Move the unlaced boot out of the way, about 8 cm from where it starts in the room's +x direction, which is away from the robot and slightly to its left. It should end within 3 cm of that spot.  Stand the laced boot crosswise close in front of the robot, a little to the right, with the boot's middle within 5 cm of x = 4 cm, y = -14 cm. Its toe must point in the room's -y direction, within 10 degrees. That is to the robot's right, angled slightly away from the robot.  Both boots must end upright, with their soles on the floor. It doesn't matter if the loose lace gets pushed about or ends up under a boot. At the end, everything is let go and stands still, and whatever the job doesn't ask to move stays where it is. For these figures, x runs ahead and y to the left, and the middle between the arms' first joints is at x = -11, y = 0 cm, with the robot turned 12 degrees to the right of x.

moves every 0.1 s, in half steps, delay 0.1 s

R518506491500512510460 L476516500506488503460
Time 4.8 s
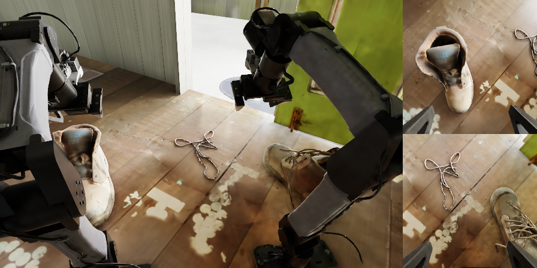C538 R536583388495588547599497516092 L426583374492588547599500515092

R535512484501524518460 L449532499511476508460
R549514476501534527469 L429540498518466511464
R548504472505536531488 L419524500527460517484
R528494479507526528494 L438498507530470515492
R526498482505526527500 L433496512529468517500
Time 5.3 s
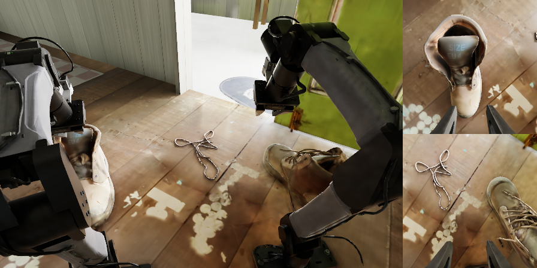C538 R545587385495588546600506499042 L418594372483587546596503530037

R527504483505528529500 L427504513529466517500
R523504484504524525500 L438506507524470514500
R526502480505526527500 L440500508526470515500
R528502481507528530500 L439494510527470517500
R541508477506536534500 L452488506524476514500
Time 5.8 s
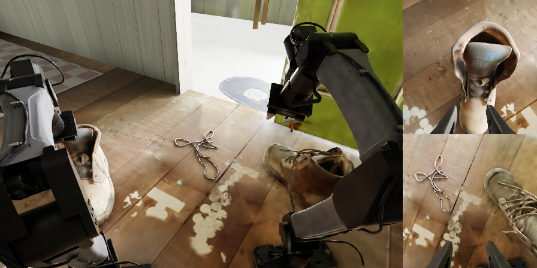C538 R553590382492587548595521479042 L406602373468581550588506547037

R541508475506536536500 L466478506520484512500
R537506476508534536500 L480466509517490509500
R535506476508534536500 L487470504513492506500
R530508477508532536500 L492474499511494506500
R530508477508530536500 L494476499511494506500
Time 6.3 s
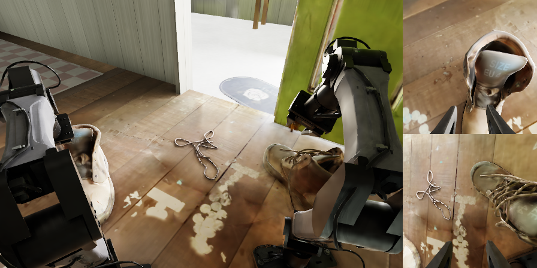C538 R565593377490585551579538452042 L403602374463577551585506552037

R530508477508530536500 L494478499509496506500
R529510475508528536500 L496488497506498503500
R523510472506526536500
R522512469506524536500
R519514471504524537500
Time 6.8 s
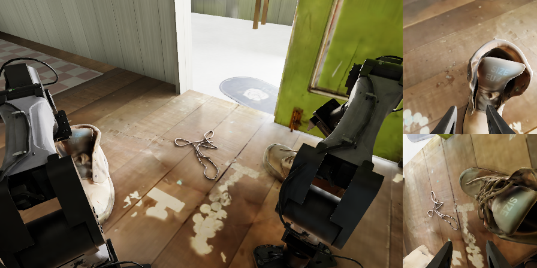C538 R576596373490582557557551436042 L402599374460574554584506554037

R519518473503524539500
R501514482503512531500
R499512484503512531500
R499510486503512529500
R503508482503516527500
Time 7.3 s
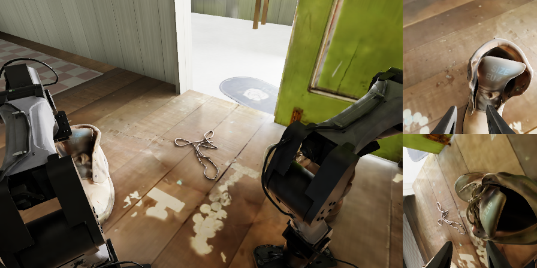C538 R585598369490579560535560428042 L402599374460574554584506554037

R494508487504510525500
R488506490504506523500
R487504492504506523500
R489504492502506523500
R489504492502506523500
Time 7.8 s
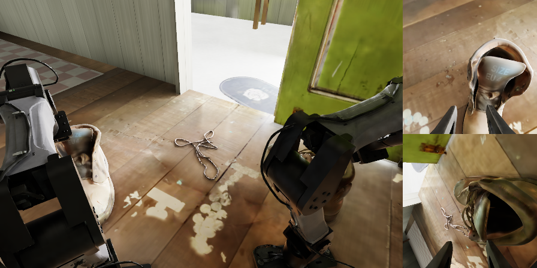C538 R589600367490578562524562426042 L402599374460574554584506554037

R489504492502506523500
R489504492504508521500
R485502495505504519500
R480500496503502517500
R478498500503498515500
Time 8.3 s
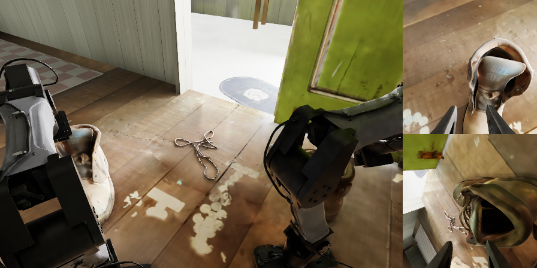C538 R592601366489577562517563424042 L402599374460574554584506554037

R476498500503498515500
R476498500503498515500
R476496500503498515500
R480498498502498513500
R486498500501500508500
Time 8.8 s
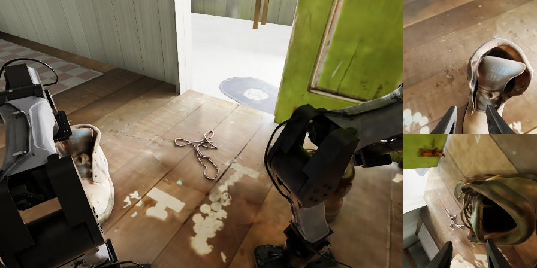C538 R590601366486576563514565425042 L402599374460574554584506554037

R492500499
R496500499
hold
hold
hold
